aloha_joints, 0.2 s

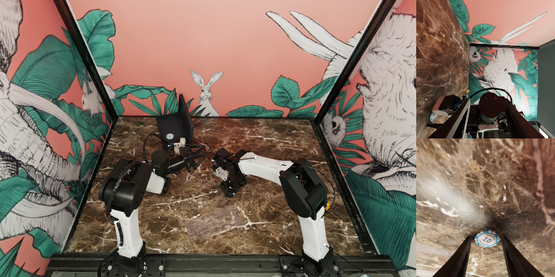R joints 42 120 84 -54 0 0, 289 -49 13, 0 0 -100, 66 -75 0, 52. L joints -14 111 39 77 49 -97, 388 77 168, 45 -89 6, 4 8 100, 56. Camera -124 67 878, 64 -1 -77, 0 -100 2
[-0.240, 1.936, 0.685, 1.341, 0.858, -1.700, 0.59, 0.733, 2.087, 1.468, -0.948, -0.001, -0.004, 0.56]

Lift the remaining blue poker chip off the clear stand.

[-0.248, 1.928, 0.669, 1.349, 0.876, -1.710, 0.60, 0.732, 2.084, 1.446, -0.939, -0.003, -0.005, 0.55]
